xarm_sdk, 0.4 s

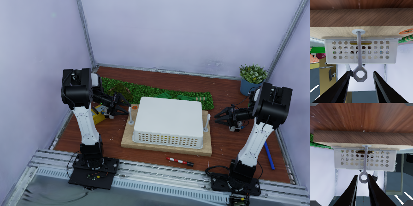R 267 -226 110, 1 89 -45, -100 -1 -4, 25. L 250 215 125, 4 -90 -43, 100 4 1, 54. Camera -440 -13 882, 70 9 -71, 15 -99 1
right.set_servo_cartesian([267.3, -225.8, 110.2, -175.4, 63.3, -85.4])
right.set_gripper_position(227)
left.set_servo_cartesian([250.0, 214.5, 125.2, 178.5, 64.5, 90.7])
left.set_gripper_position(491)

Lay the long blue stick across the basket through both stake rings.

right.set_servo_cartesian([266.5, -291.8, 107.5, -147.9, 43.2, -55.9])
right.set_gripper_position(216)
left.set_servo_cartesian([237.0, 251.2, 223.5, 158.5, 49.3, 85.6])
left.set_gripper_position(492)
